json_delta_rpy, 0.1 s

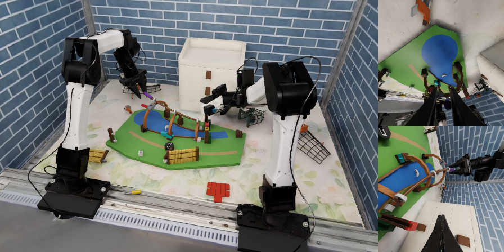R 386 -42 160, 27 91 -32, 19 27 94, 0. L 411 221 143, -2 -35 -94, 79 -58 20, 26. Camera -467 -153 704, 77 15 -62, 20 -98 0

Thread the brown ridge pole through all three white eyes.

{"left": {"position": {"x": -0.1, "y": -0.3, "z": -0.7}, "rotation": {"roll": 0.1, "pitch": 0.0, "yaw": 0.3}, "grip": 0.29}}
